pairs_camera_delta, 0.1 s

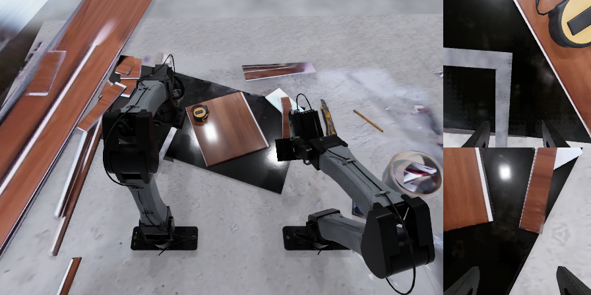R 223 1 882, -4 -2 100, 99 -12 4, 77. L -168 -78 953, 4 36 93, 98 19 -12, 53. Camera 874, -2 -49 -87

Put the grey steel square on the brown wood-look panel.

R: position x=+32 y=+36 z=-7 rotation rx=-3.3 ry=+1.0 rz=+0.8 grip=+1 | L: position x=-23 y=+17 z=-11 rotation rx=+0.9 ry=+3.1 rz=+2.7 grip=-1
